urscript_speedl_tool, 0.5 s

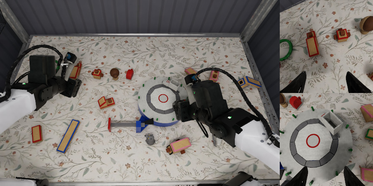R 164 602 293, -25 76 60, 96 10 27, 62. L -257 606 395, 12 74 66, 91 18 -36, 68. Camera 709, 1 87 49, 100 -2 0

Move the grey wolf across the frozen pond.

speedl(in_tool([-0.071, -0.102, -0.044, 0.09, -0.32, -0.24]), a=5) # right
rq_move(90) # right
speedl(in_tool([0.008, 0.061, -0.007, -0.28, -0.16, 0.33]), a=5) # left
rq_move(69) # left
